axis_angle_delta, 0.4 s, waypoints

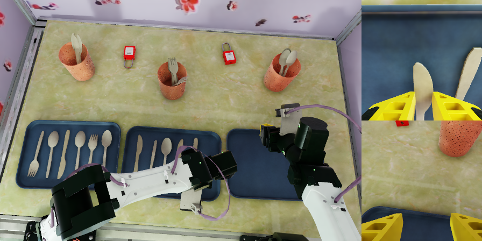R 337 -288 115, 72 12 -68, 16 -99 0, 46. L 196 -59 28, 17 0 -99, 2 100 0, 16. Camera 57 -23 879, 34 1 -94, 7 -100 1

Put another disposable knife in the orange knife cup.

right position: 0.1 0.0 0.1; rotation: -0.29 -0.60 -0.75 0.4; gripper: 4.7
left position: -0.1 0.3 3.0; rotation: -0.60 -0.77 -0.22 0.6; gripper: 0.0
